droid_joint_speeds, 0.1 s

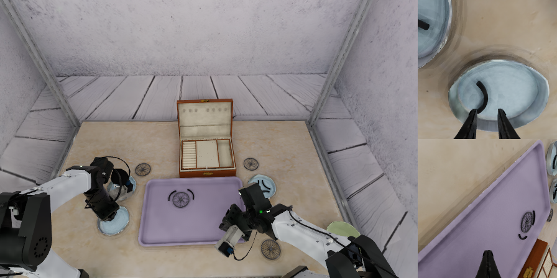R joints 29 71 29 -18 -28 -114, 200 -108 64, 16 62 -77, 45 64 62, 0. L joints -4 94 53 -52 0 38, 254 288 34, -4 2 -100, -67 -74 1, 24. Camera -120 -51 869, 66 -2 -75, -1 -100 1

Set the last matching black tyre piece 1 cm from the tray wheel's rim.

[0.00, 0.00, 0.00, 0.00, 0.00, 0.00, 1.00, 0.00, 0.03, -0.07, 0.10, 0.00, 0.13, 0.74]
